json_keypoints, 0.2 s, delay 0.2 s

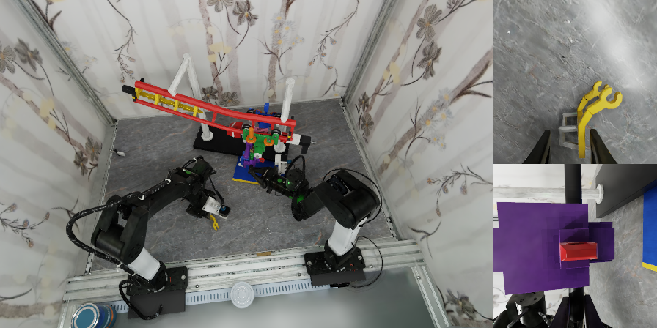R 324 -58 127, 63 77 -10, -5 -10 -99, 14. L 214 117 46, -14 -23 -96, -85 53 0, 36. Camera -129 -4 961, 50 -3 -86, -10 -99 -2
{"right": {"points": [249.0, -150.9, 139.7, 325.2, -56.9, 144.0, 323.7, -60.1, 110.4]}, "left": {"points": [230.5, 143.7, 161.8, 189.9, 131.2, 46.1, 237.5, 101.8, 46.1]}}

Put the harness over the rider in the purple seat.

{"right": {"points": [249.0, -151.0, 139.7, 324.9, -57.5, 137.1, 324.0, -59.5, 117.2]}, "left": {"points": [231.1, 144.8, 161.0, 192.2, 130.2, 45.6, 235.2, 103.8, 45.5]}}
